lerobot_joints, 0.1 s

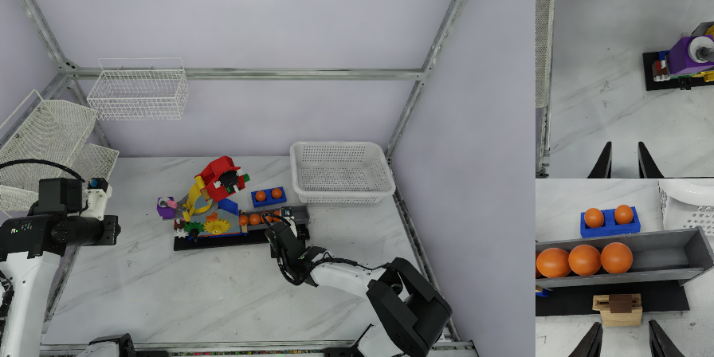R joints 42 88 42 -1 29 27, 334 -112 84, 77 5 -64, 7 -100 1, 41. L joints 7 63 79 -75 4 5, 249 324 267, 52 -1 -85, 0 -100 1, 21. Camera -120 -41 891, 65 -2 -76, -2 -100 1
{"right_j1.pos": 42.0, "right_j2.pos": 87.6, "right_j3.pos": 41.7, "right_j4.pos": -0.9, "right_j5.pos": 28.5, "right_j6.pos": 26.6, "right_grip.pos": 44, "left_j1.pos": 6.7, "left_j2.pos": 63.4, "left_j3.pos": 79.3, "left_j4.pos": -74.6, "left_j5.pos": 3.6, "left_j6.pos": 5.3, "left_grip.pos": 23}

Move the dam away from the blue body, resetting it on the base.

{"right_j1.pos": 40.5, "right_j2.pos": 90.4, "right_j3.pos": 43.9, "right_j4.pos": -1.9, "right_j5.pos": 24.9, "right_j6.pos": 26.7, "right_grip.pos": 44, "left_j1.pos": 6.7, "left_j2.pos": 63.4, "left_j3.pos": 79.3, "left_j4.pos": -74.6, "left_j5.pos": 3.6, "left_j6.pos": 5.3, "left_grip.pos": 22}
